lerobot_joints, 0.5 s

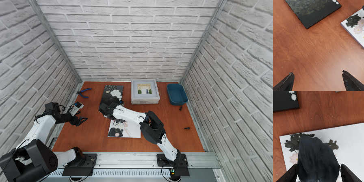R joints 61 128 108 -66 23 71, 278 61 81, 36 -11 -93, -21 -98 4, 74. L joints 31 73 47 -47 36 62, 264 343 124, 50 -38 -78, -60 -80 1, 82. Camera -45 -57 802, 63 -1 -78, 0 -100 1
{"right_j1.pos": 60.6, "right_j2.pos": 127.5, "right_j3.pos": 108.5, "right_j4.pos": -65.8, "right_j5.pos": 22.5, "right_j6.pos": 71.2, "right_grip.pos": 78, "left_j1.pos": 30.5, "left_j2.pos": 72.9, "left_j3.pos": 46.8, "left_j4.pos": -46.7, "left_j5.pos": 35.9, "left_j6.pos": 61.8, "left_grip.pos": 87}

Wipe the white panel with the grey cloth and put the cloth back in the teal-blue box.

{"right_j1.pos": 51.7, "right_j2.pos": 114.2, "right_j3.pos": 97.4, "right_j4.pos": -61.9, "right_j5.pos": 20.2, "right_j6.pos": 58.7, "right_grip.pos": 72, "left_j1.pos": 30.5, "left_j2.pos": 72.9, "left_j3.pos": 46.8, "left_j4.pos": -46.7, "left_j5.pos": 35.9, "left_j6.pos": 61.8, "left_grip.pos": 87}
